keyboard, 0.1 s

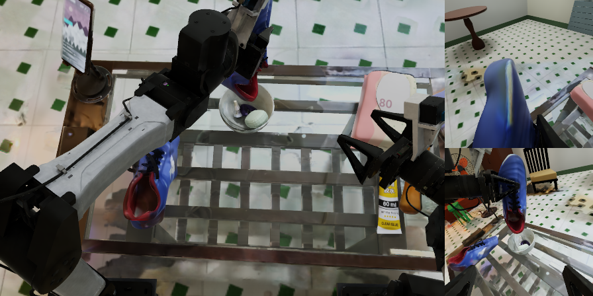R 194 641 267, -69 18 70, 71 36 60, 94. L 28 611 452, 52 35 78, 80 13 -59, 45. Camera 869, -5 94 35, 100 5 0

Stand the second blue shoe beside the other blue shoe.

R> a6 f2 w7 L> d11 r4 s4 k3 e1 l3 x44
